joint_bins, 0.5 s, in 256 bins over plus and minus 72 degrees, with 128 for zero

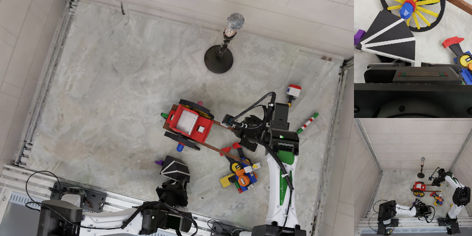R joints 5 105 90 -65 -28 -71, 371 -187 155, 9 48 -87, -98 18 0, 10. L joints -81 99 56 -20 -39 84, 160 -51 85, 67 -26 -70, 20 -84 51, 26. Camera 236 -15 1139, 13 3 -99, 24 -97 0

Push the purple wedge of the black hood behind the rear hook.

128 128 128 128 128 128 0 128 128 128 128 128 128 72
